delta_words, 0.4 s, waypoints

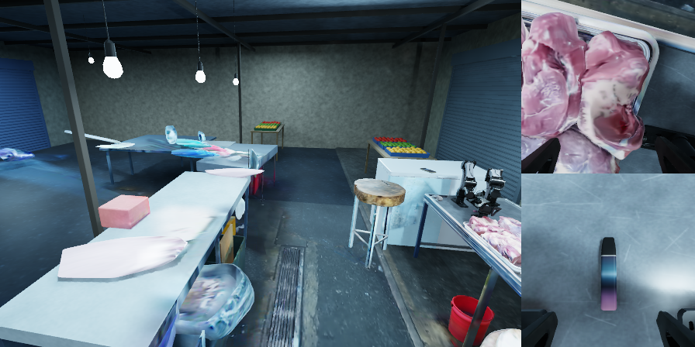R 1957 1016 2240, 53 84 -9, -20 3 -98, 91. L 1735 906 1873, -11 99 -2, -6 2 100, 92. Camera 1082, 0 30 95, 100 0 0

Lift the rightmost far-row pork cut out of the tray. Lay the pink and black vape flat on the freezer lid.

R right 3 up 9 near 2 tipnear 1 ccw 1 open 1 L right 6 down 5 away 1 tipaway 1 cw 1 tipright 1
